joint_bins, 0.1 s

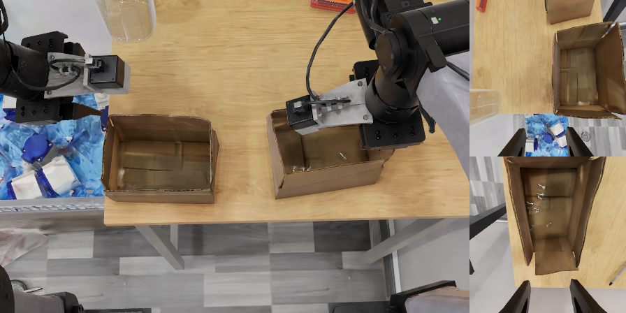R joints 13 84 76 -79 3 -81, 250 -175 160, 4 -2 -100, 100 8 4, 43. L joints 7 91 79 -74 33 102, 296 178 171, 11 -52 -84, -98 6 -16, 42. Camera 2 7 858, 29 -1 -96, -3 -100 0

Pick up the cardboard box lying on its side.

126 128 129 128 128 127 123 128 128 128 128 128 128 120
